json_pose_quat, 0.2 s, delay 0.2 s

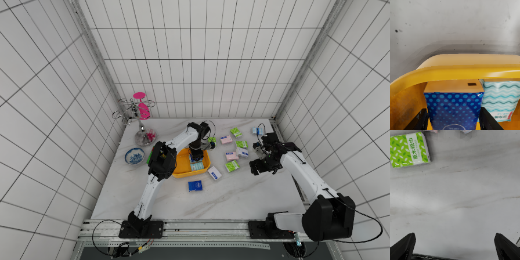R 248 -285 141, 16 0 -99, 24 -97 4, 93. L 383 49 48, -2 1 -100, -97 -25 2, 59. Camera -120 48 890, 65 1 -76, 0 -100 -1
{"right": {"position": [0.248, -0.285, 0.141], "rotation": [0.010, 0.989, 0.124, 0.079], "gripper": 0.093}, "left": {"position": [0.383, 0.049, 0.048], "rotation": [0.003, 0.791, -0.612, -0.010], "gripper": 0.059}}

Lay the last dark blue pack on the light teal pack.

{"left": {"position": [0.329, 0.049, 0.129], "rotation": [-0.017, 0.894, -0.448, 0.023], "gripper": 0.072}}
